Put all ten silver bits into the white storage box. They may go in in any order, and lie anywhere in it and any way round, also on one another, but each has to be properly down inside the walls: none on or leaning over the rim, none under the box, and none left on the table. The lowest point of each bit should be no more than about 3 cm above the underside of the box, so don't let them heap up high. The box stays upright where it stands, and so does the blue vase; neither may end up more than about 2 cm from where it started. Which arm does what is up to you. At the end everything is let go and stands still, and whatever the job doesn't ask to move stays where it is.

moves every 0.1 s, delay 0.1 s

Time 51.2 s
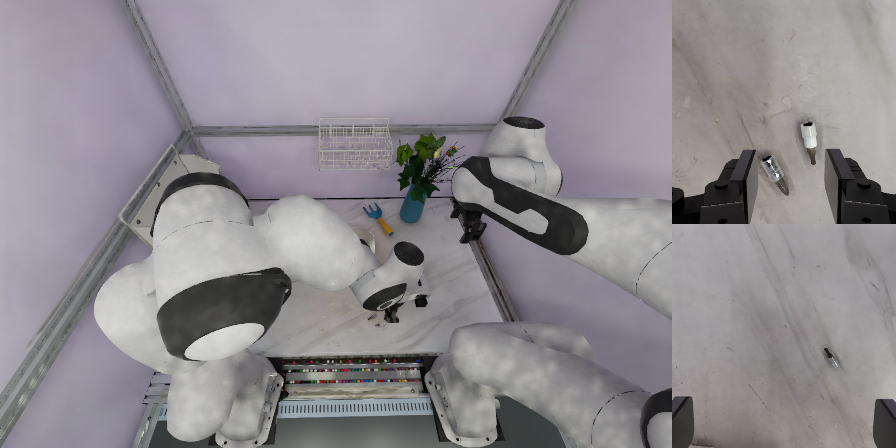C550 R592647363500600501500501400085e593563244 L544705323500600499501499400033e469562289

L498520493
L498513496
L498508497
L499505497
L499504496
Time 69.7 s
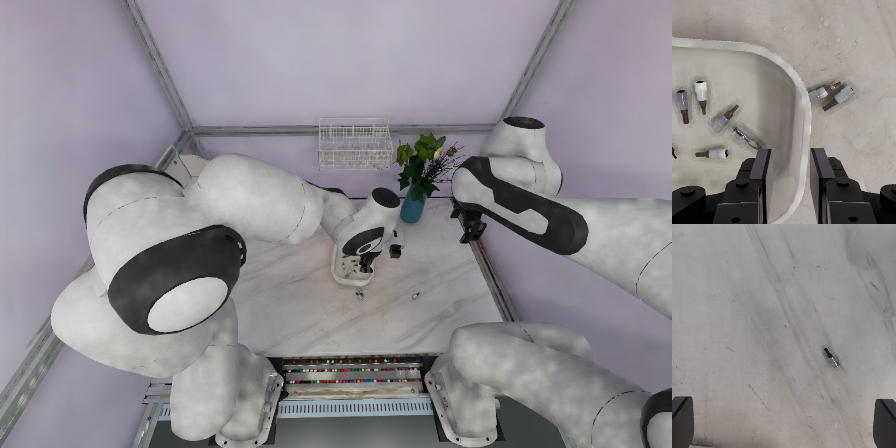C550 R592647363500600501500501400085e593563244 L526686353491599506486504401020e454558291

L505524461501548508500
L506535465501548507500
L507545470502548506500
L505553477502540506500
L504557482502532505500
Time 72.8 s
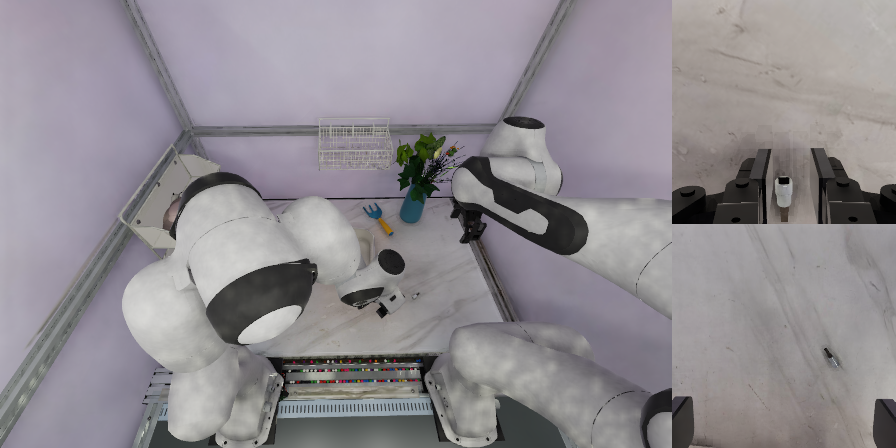C550 R592647363500600501500501400085e593563244 L530716338492599511422501438020e475565292

L502513500
L502512501
L502510501
L503509501
L501507504
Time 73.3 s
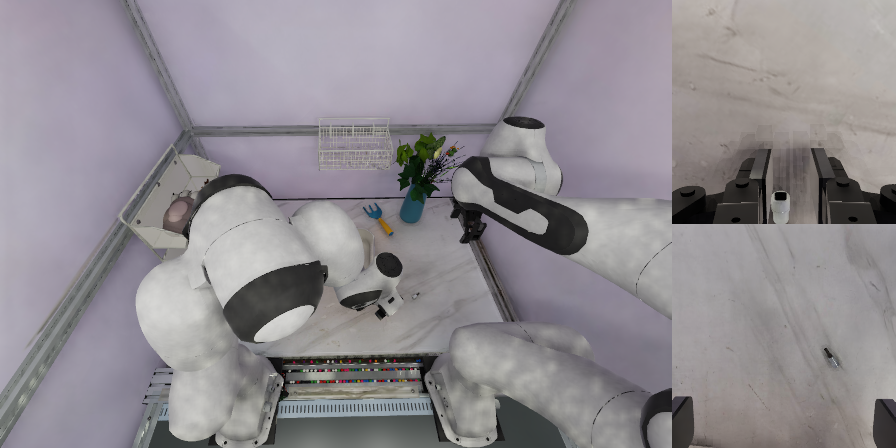C550 R592647363500600501500501400085e593563244 L529719338493599511422501438020e477566294

L500505506
L498504509
L497503510
L497503510
L497503509
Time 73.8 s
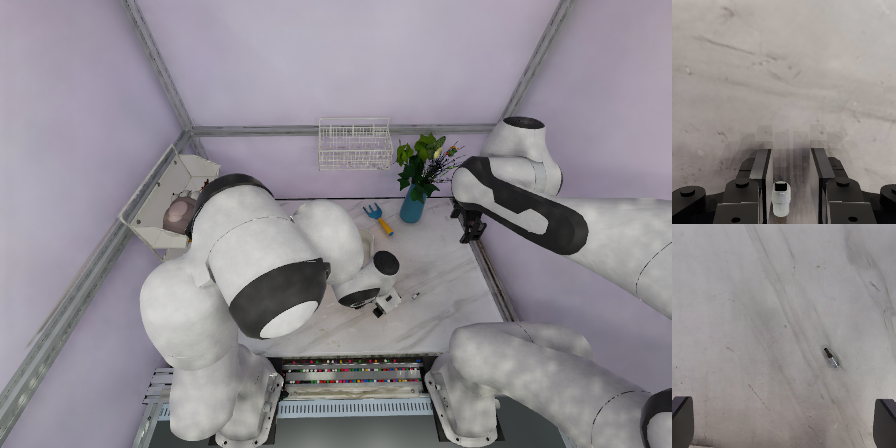C550 R592647363500600501500501400085e593563244 L527720340492599511422501438020e478567294

L498504507
L499505505
L500504503
L501504502
L502503501
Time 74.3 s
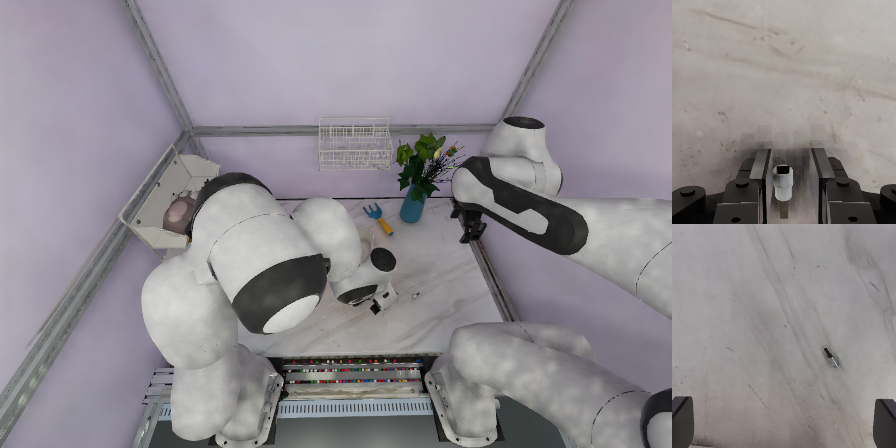C550 R592647363500600501500501400085e593563244 L526720342492599511422501438020e478567295

L502503501
L502503501
L502503501
L502503501
L502502501
L502501501
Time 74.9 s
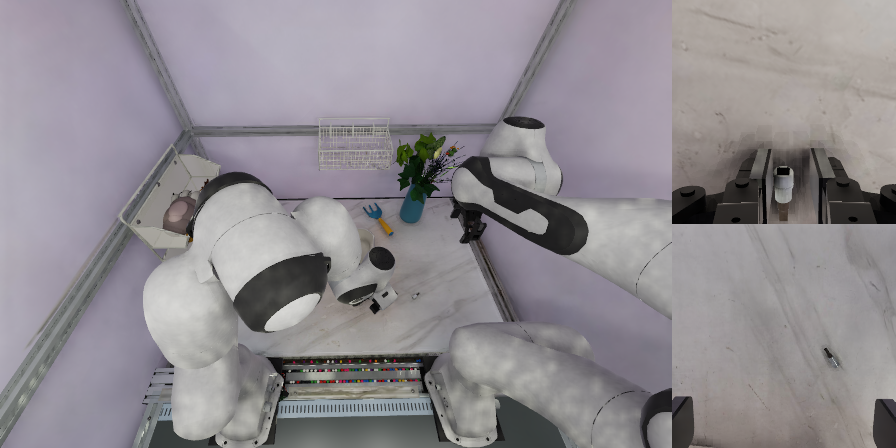C550 R592647363500600501500501400085e593563244 L526721342493599509421500438020e478567296

L502501501
L502501500
hold
hold
hold
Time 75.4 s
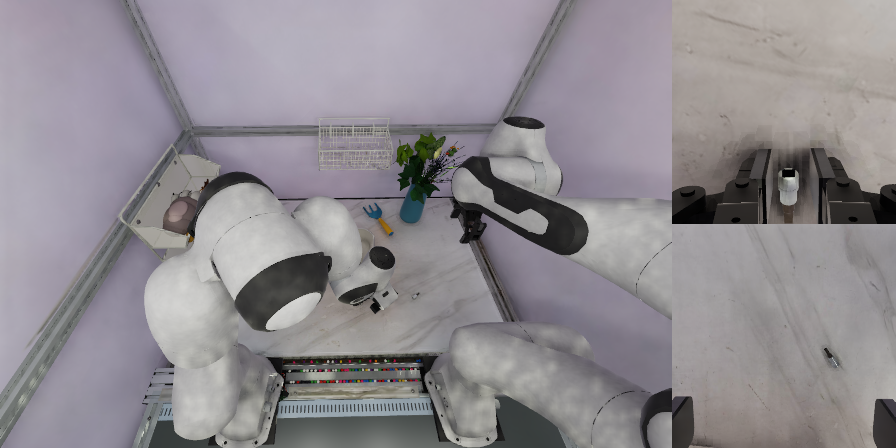C550 R592647363500600501500501400085e593563244 L527721342493599509421500439020e478567296

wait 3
L499501500
L499502500
L499502500500500501480
L499502500500500501480
L499502499500500501484
L498502499500500501490
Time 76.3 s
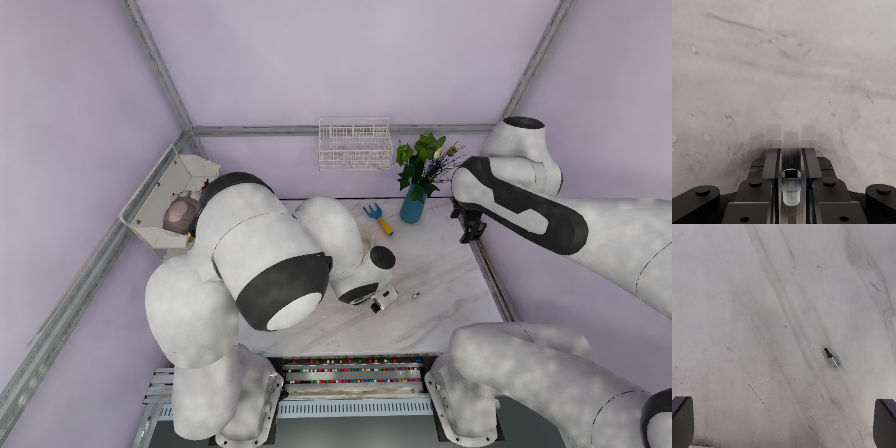C550 R592647363500600501500501400085e593563244 L527721342494599509421501439010e478567296

L498502499500500501490
L498502499500500501490
L498502499
L498502499
L498502499
L498502499
L498502499
L498502499
L498502499
L498502499
L498502499
L498502499
L498502499
L498497495
L498492492
L498482488
L498472484
L498457486
L498444491
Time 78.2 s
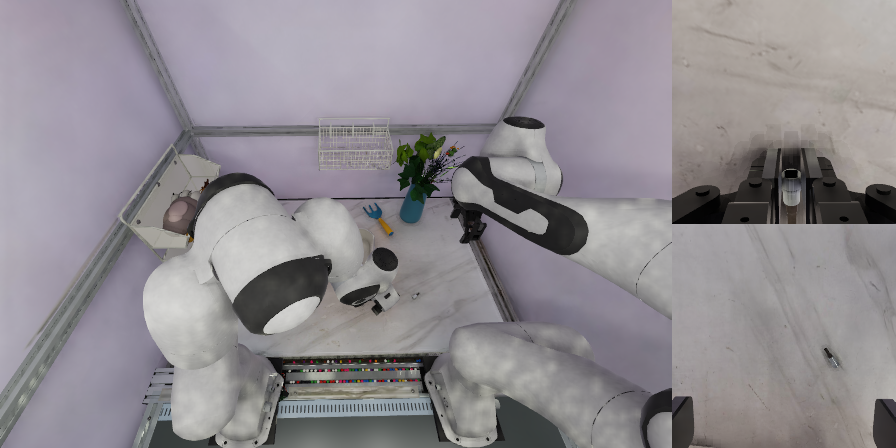C550 R592647363500600501500501400085e593563244 L528719340491599509421498439010e475565295

L496430500500498498490
L493422506500497497490
L489421522499494496490
L487423536499491496490
L484442557498489495490
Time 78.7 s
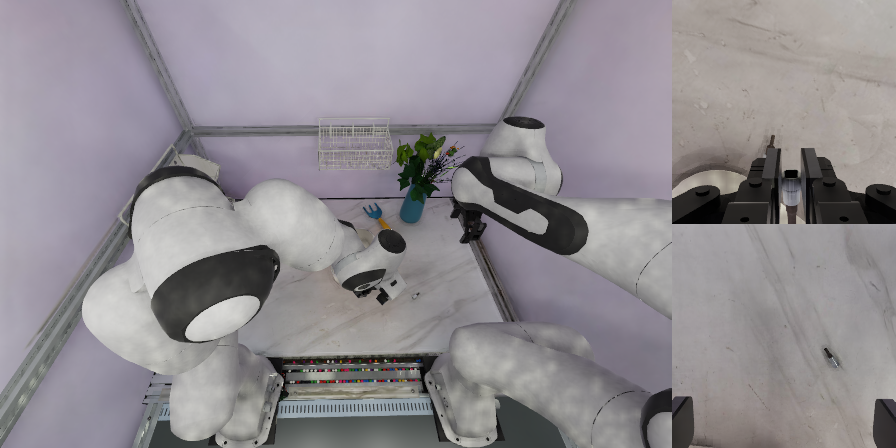C550 R592647363500600501500501400085e593563244 L528698344492599507424499435010e462560292

L481461573497487495490
L480490580496486495490
L481512582496485495490
L484533578496487497490
L489546576497489497490
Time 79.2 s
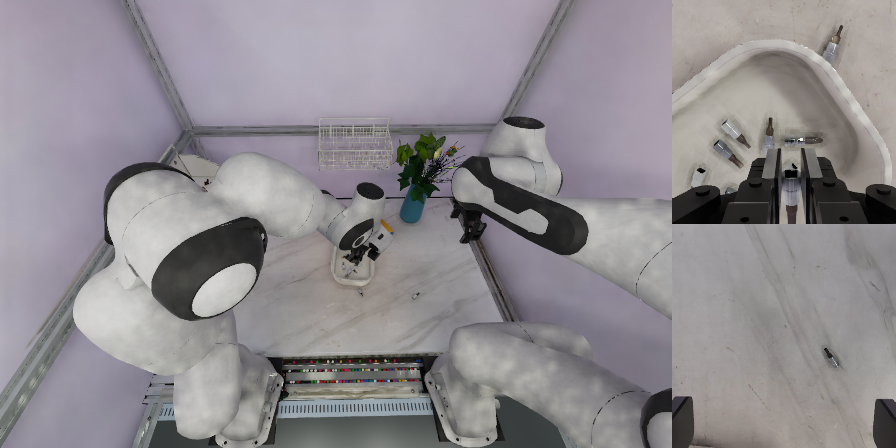C550 R592647363500600501500501400085e593563244 L520693370498600501438499422010e461561297

L494551568499493498490
L497551562501496499490
L501545548
L504538539
L506526528
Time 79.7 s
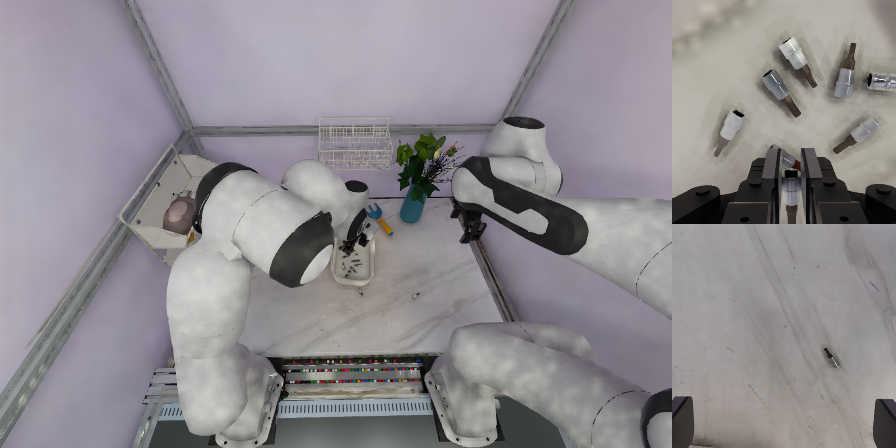C550 R592647363500600501500501400085e593563244 L516713389498600498444497417010e478572310

L506517521502500497490
L506504515502500497490
L500500500500500500490
hold
hold
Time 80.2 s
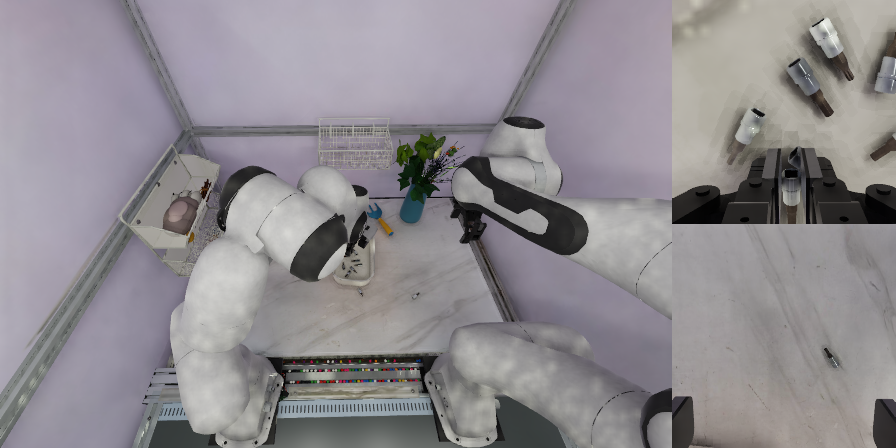C550 R592647363500600501500501400085e593563244 L516718391497600498444497417010e482577314

hold
L500500500500500500514
L500500500500500500514
L501489495500500500514
L501477491500500500505
L505459474502505500500
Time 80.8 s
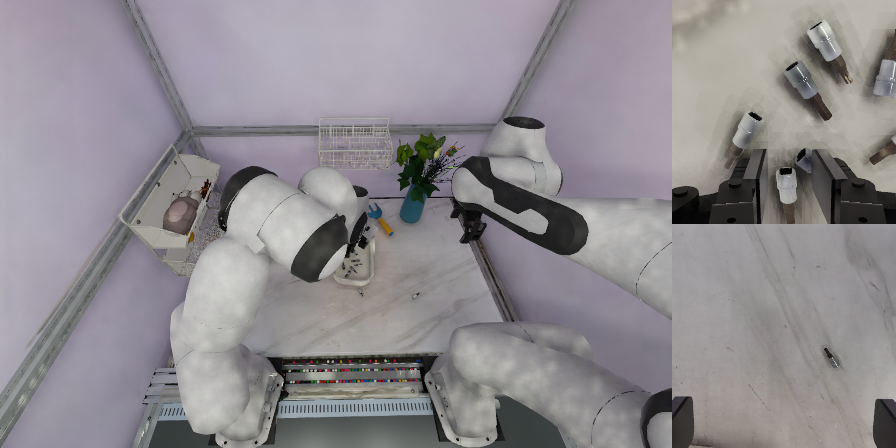C550 R592647363500600501500501400085e593563244 L517718390497600498443496418024e481575311

L508442456503510501500
L511433436505521502518
L511431422506530502518
L509438412507536502514
L507447408508540501505
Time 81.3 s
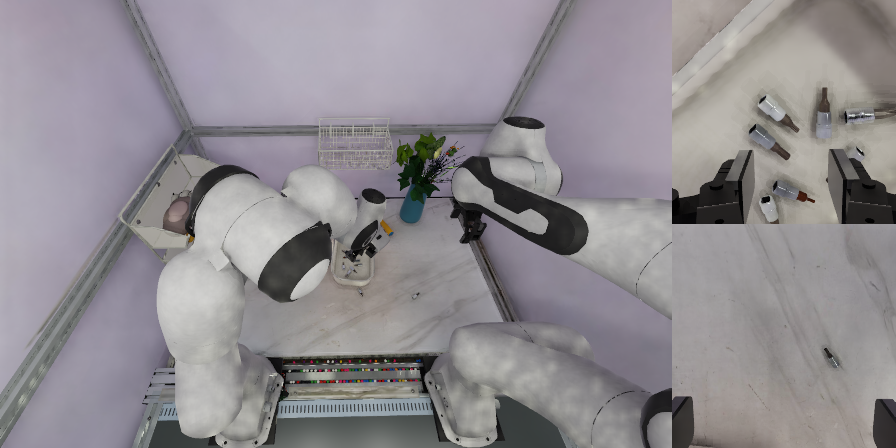C550 R592647363500600501500501400085e593563244 L524703373491599507422497438042e473567301

L504463411507537500500
L504477415507534499500
L502497434505524498500
L500513452504517497500
L498518473502509497500
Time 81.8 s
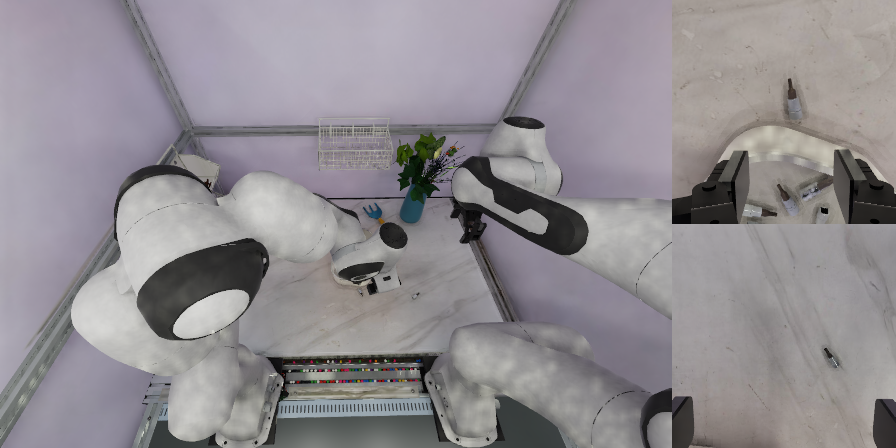C550 R592647363500600501500501400085e593563244 L528699346492598518404497474042e460559291

L497518488501504497500
L498510497501501497500
L500503500501500496500
L501498501502500496500
L501494501501500496500
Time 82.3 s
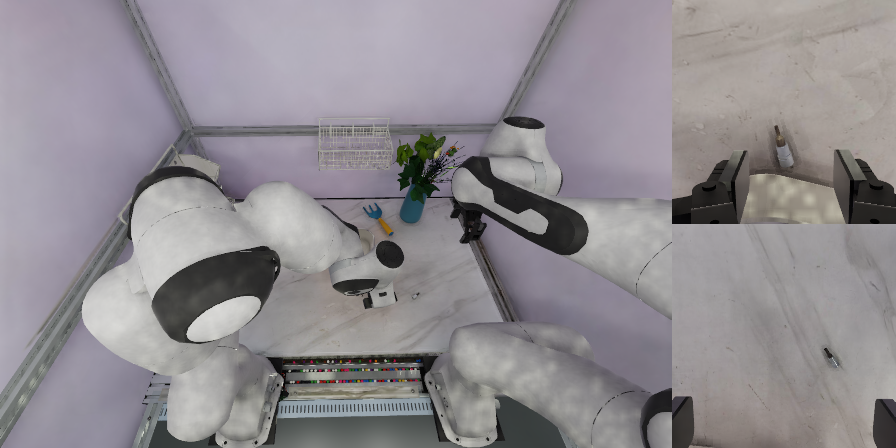C550 R592647363500600501500501400085e593563244 L527705343492598518403496477042e463560291

L501493501501500496500
L500493501501500497500
L499494500501500497500
L498494500
L498495499
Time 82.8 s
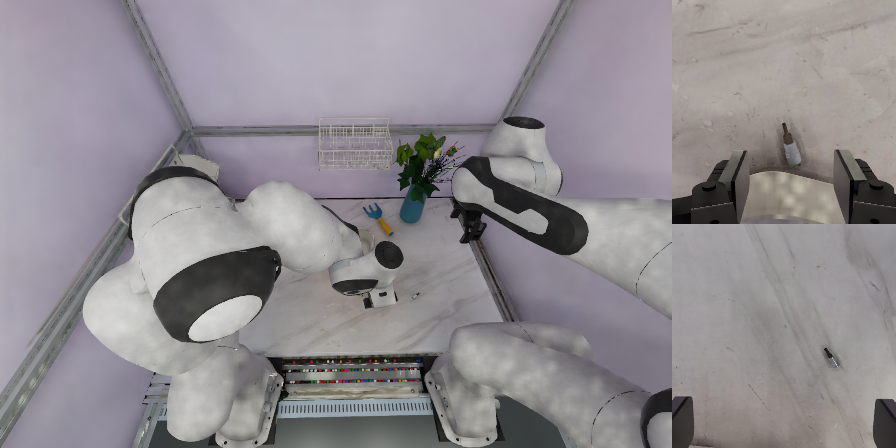C550 R592647363500600501500501400085e593563244 L528704343494598519403499478042e463560291

L498495498
L498497499
L499499499
hold
hold
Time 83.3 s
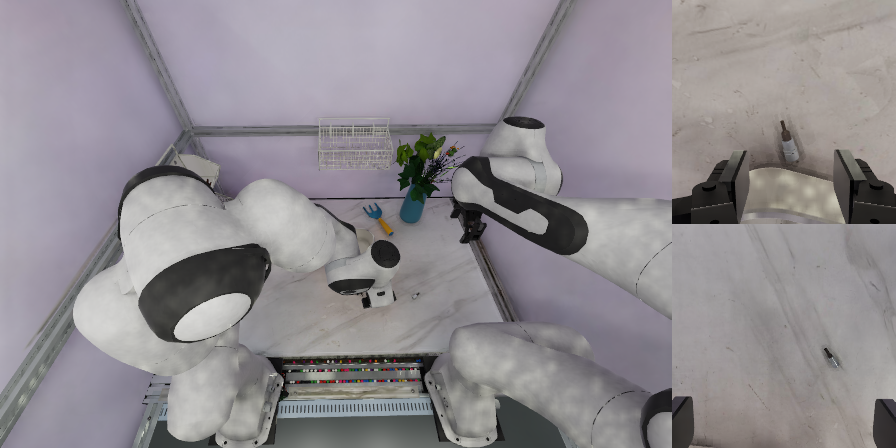C550 R592647363500600501500501400085e593563244 L527703343496598519403500477042e461559291

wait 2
L501509503
L501517505
L500527507
L500536509
L499540509
L500541510
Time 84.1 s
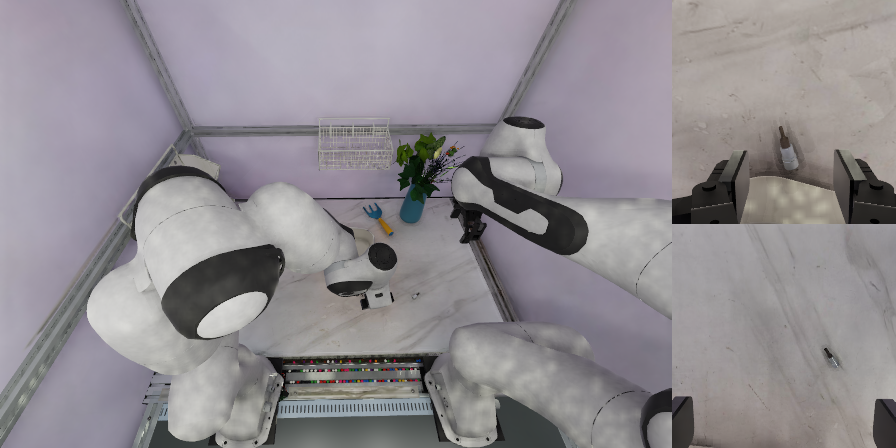C550 R592647363500600501500501400085e593563244 L526709344496598519403501477042e466561293

L502537509
L504533510
L507526509
L508521509
L509515507
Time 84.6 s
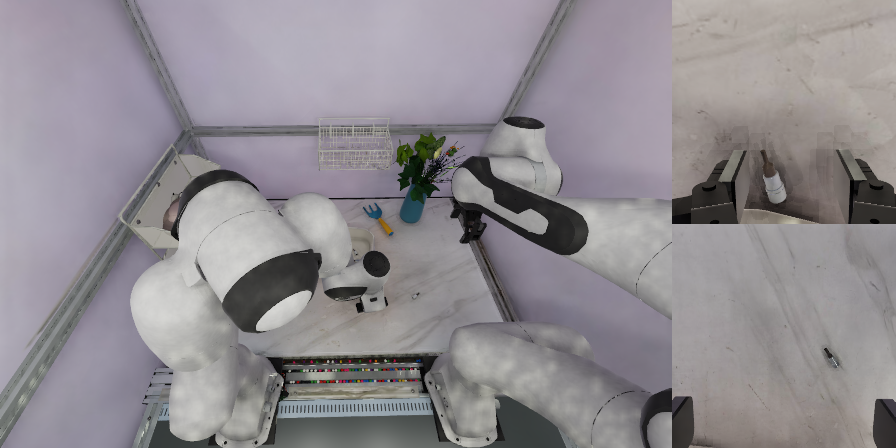C550 R592647363500600501500501400085e593563244 L524718345496598519403500478042e475565295

L509511506
L509508505
L509507504
L507506504
L504505503
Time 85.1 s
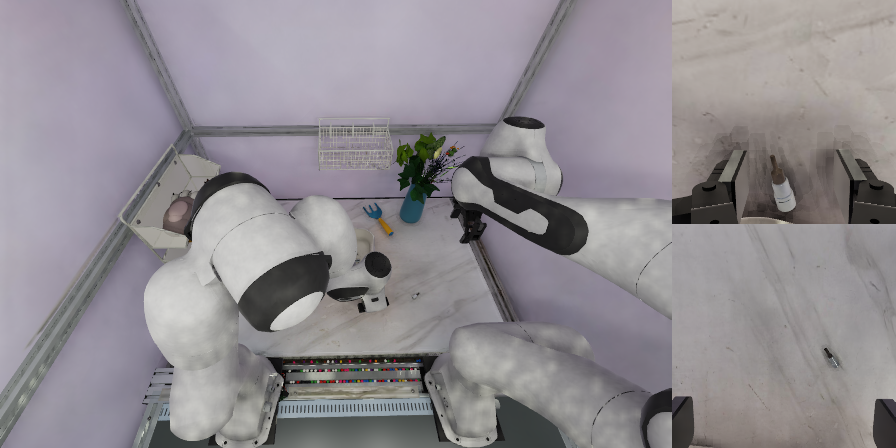C550 R592647363500600501500501400085e593563244 L526720346496598519403500477042e478567296

L502503502
hold
hold
hold
hold
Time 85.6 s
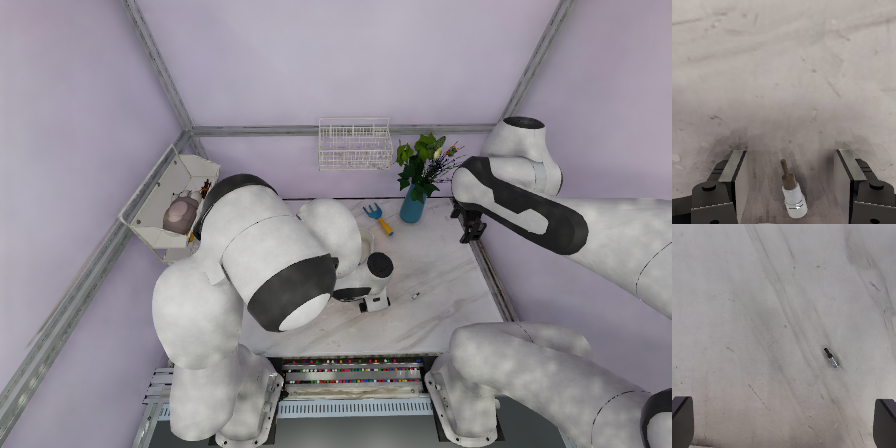C550 R592647363500600501500501400085e593563244 L527722347495598519403500477042e480568296

L499499500500501500460
L499499500500501500460
L499499499500501500461
L499500499500500500472
L500499498500500500482
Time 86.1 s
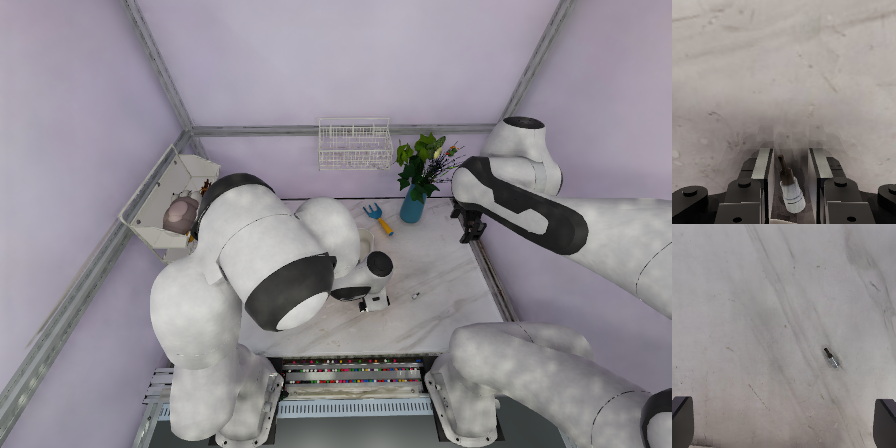C550 R592647363500600501500501400085e593563244 L527721347495598519402500478010e479568296

L499499498500500500490
L499496493500500500490
L499492488500500500490
L500485480
L499477473
L497464472
L493453475
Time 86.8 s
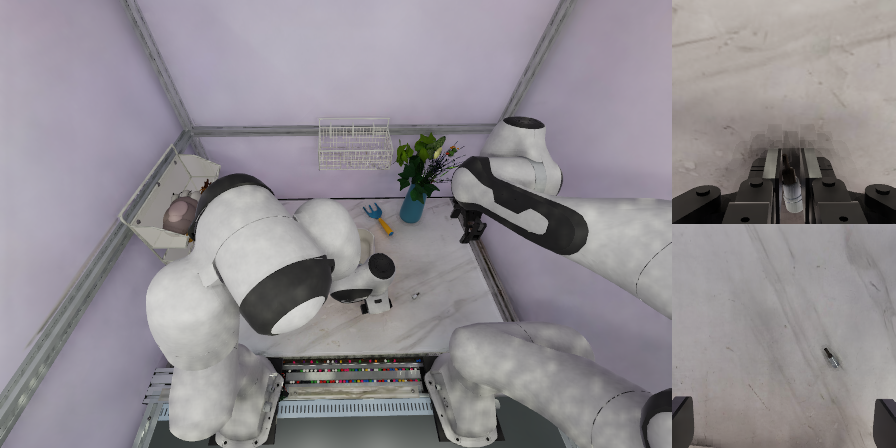C550 R592647363500600501500501400085e593563244 L529718343497598519402501479010e475566294

L490440484
L488430492
L485426508498498500490
L483425521496499500490
L481436542494500500490
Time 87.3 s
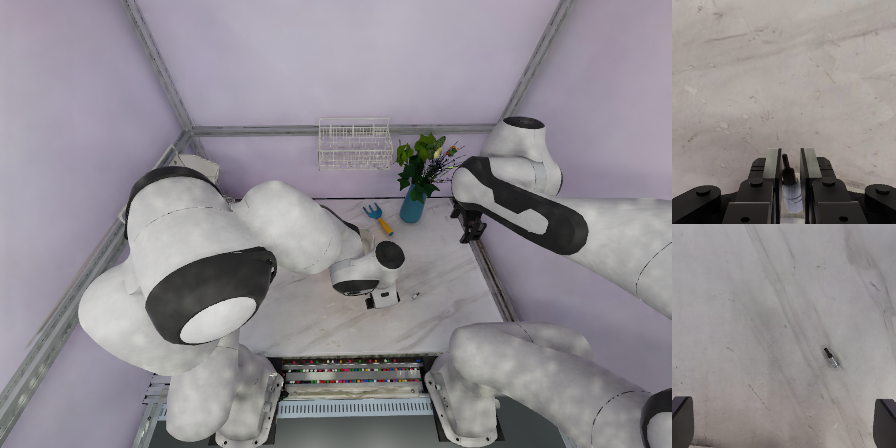C550 R592647363500600501500501400085e593563244 L529695346497598518402501478010e459559291

L482446559492500500490
L482469572491500500490
L483488579490500500490
L485512579490500501490
L488530579491501503490
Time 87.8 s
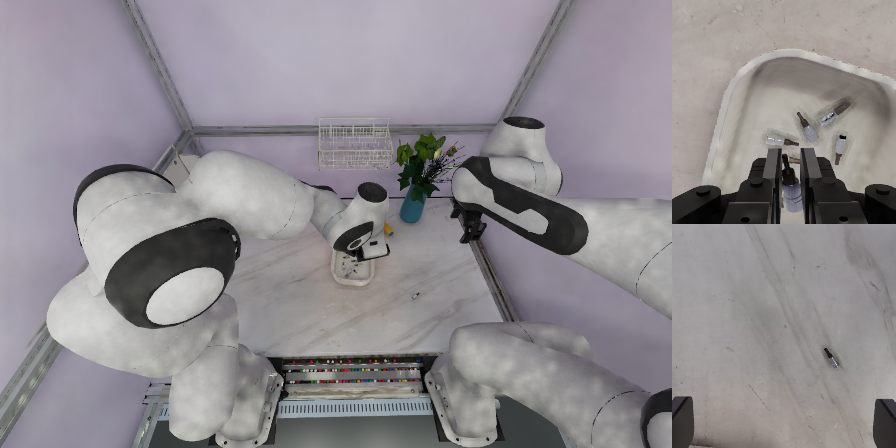C550 R592647363500600501500501400085e593563244 L524684371503600508403505477010e455559295

L492548574492501504490
L495559569493501505490
L498564554494501505490
L501565542495502504490
L504558526496502503490
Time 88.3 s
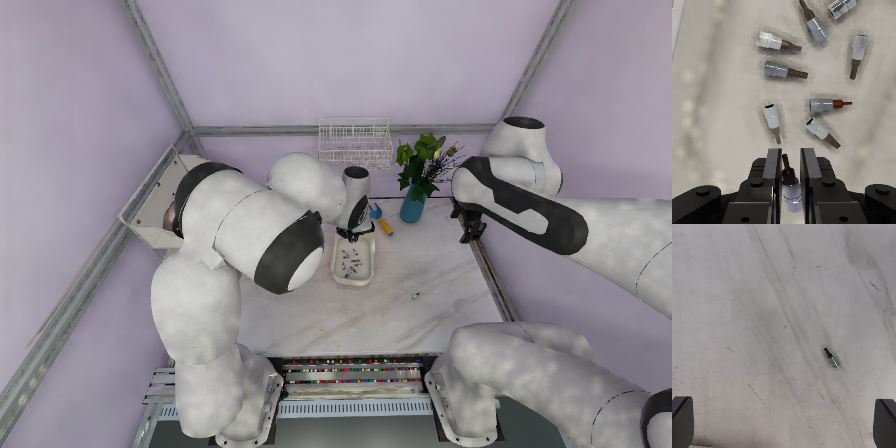C550 R592647363500600501500501400085e593563244 L519702394501600502403502477010e476570306

L506549517498501502490
L507535510
L507524506
L507511504
L506503504
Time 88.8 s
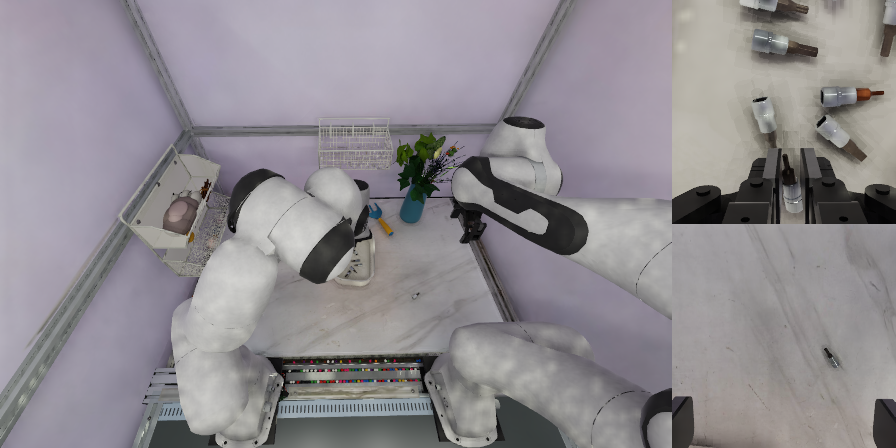C550 R592647363500600501500501400085e593563244 L519718398499600500402499478010e485580315

L505497503
L504496503
L504496502
L504496501
L503497500
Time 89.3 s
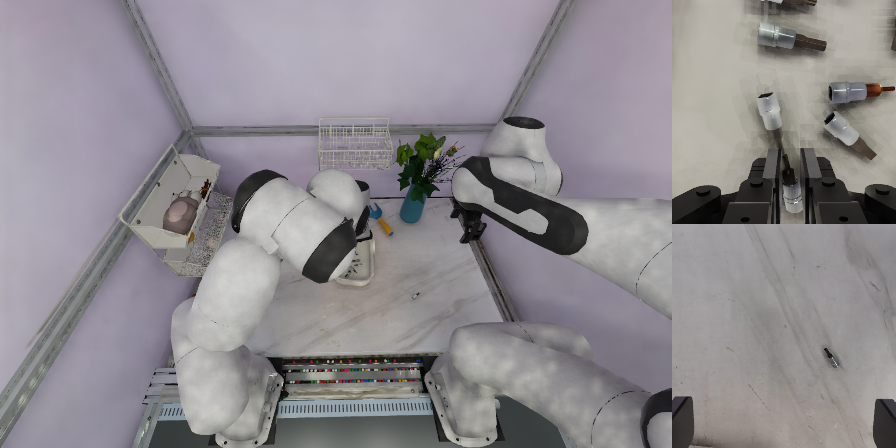C550 R592647363500600501500501400085e593563244 L520718399499600500402499478010e486581315

L502498499
L501499498
L500499498
L500499498
L499499498
L499499498
L499499498
L499499498
L499499498
hold
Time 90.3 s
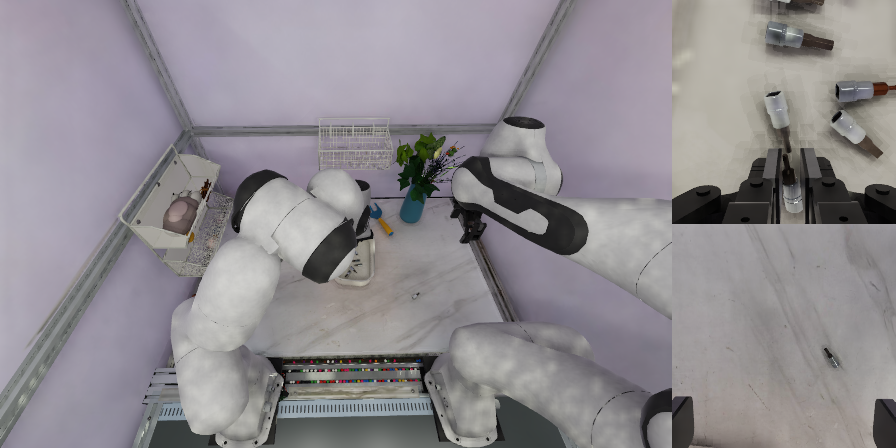C550 R592647363500600501500501400085e593563244 L520718399499600500402500478010e486581315

hold
hold
hold
L500498500500500500514
L500498500500500500514
L499484499500500500514
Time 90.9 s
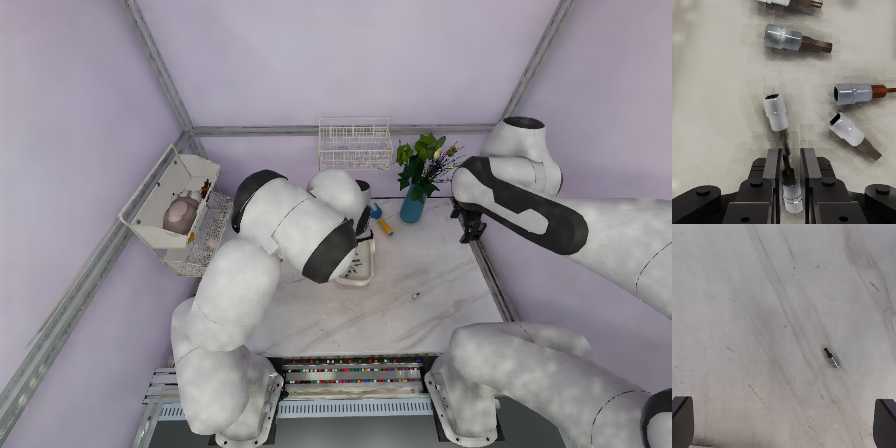C550 R592647363500600501500501400085e593563244 L521717399500600500402500478021e485579314

L499470499500500500505
R495510496500498500460 L493445494
R491520492500496500460 L486425489
R481540484499486500460 L474415477501494501540
R472557477498478500469 L463414464500488501540
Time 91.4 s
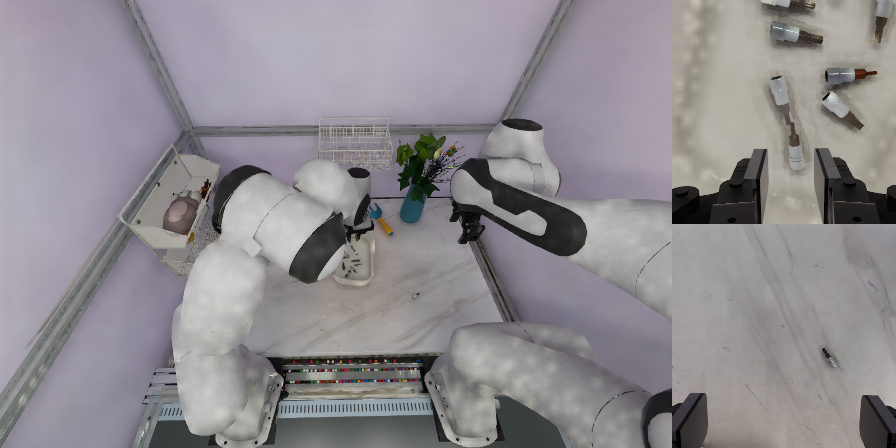C550 R591651362501600500503500400063e594563245 L519700399500600500403500478027e476572309

R466570471497469501479 L450424451500479501540
R464576468497465501488 L442435442500472500540
R466575470497466501500 L435447437500465499539
R469571473497468501500 L431456434500461498530
R475562479498476501500 L428462434501458497520
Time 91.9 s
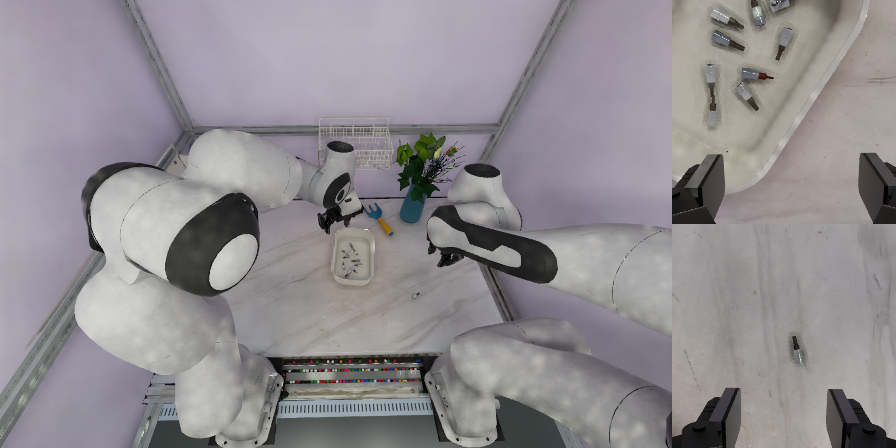C550 R579675352501600496541496409042e598562248 L499674386497600499416497445074e447559294

R479553483498482501500 L425466437502456497511
R485541489499489501500 L423469442502455497500
R489531493499494501500 L421470447503454498500
R493520497499497501500 L420471454504456498500
R495512499 L418472460505458499500
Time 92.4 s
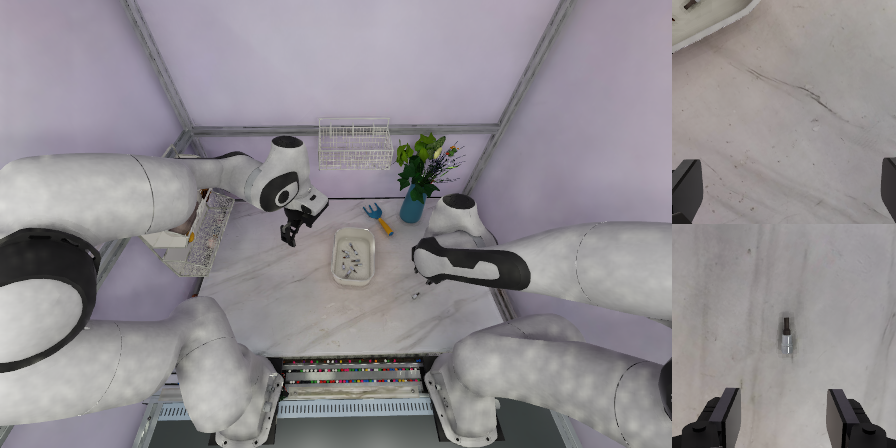C550 R574689347502600495553495415042e599559256 L469662368499600496459496409085e415561272

R495507499 L423473468505464500500
R495505500 L427475475504469500500e481531428
R495504500 L444480484504478501500
R496504499 L458486490504485502500
R497503499 L478495495503491503500
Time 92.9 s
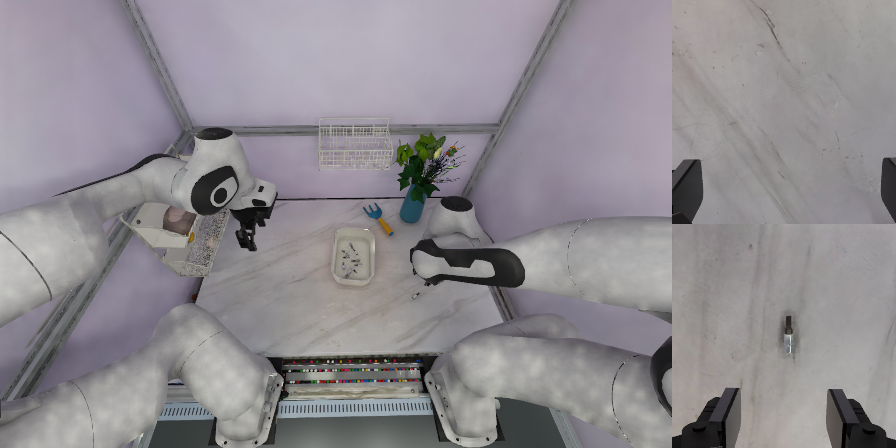C550 R573691347501600495554495416042e598558259 L442651360503600498495498400085e405569249

R499502499 L491501498502495504500
L498504499501497504500
L500506500501498504500
L499506501501499504500
L499505501501499504500
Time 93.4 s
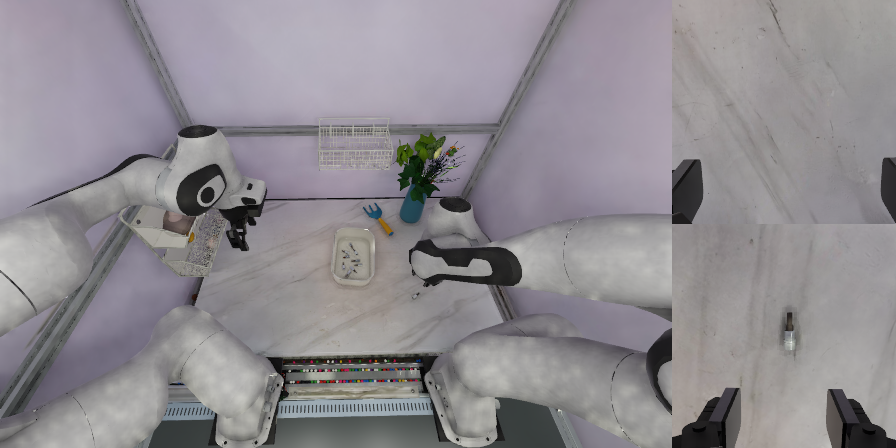C550 R573691347501600495554495416042e598558260 L439650359502600499499499400085e405571245

L500505501501499503500
L501503502
L502502503
L502501503
L502500503
